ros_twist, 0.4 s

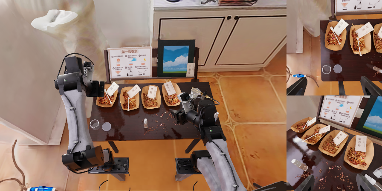R 246 -125 187, 70 53 -48, 58 -81 -4, 71. L 276 281 297, 47 2 -88, 1 -100 -2, 92. Camera -154 30 940, 53 2 -85, 1 -100 -2

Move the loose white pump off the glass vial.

right_twist: {linear: {x: -0.023, y: 0.095, z: -0.045}, angular: {x: 0.12, y: -0.19, z: 0.48}}
right_gripper: {position: 0.066}
left_twist: {linear: {x: 0.000, y: 0.000, z: 0.000}, angular: {x: 0.00, y: 0.00, z: 0.00}}
left_gripper: {position: 0.092}
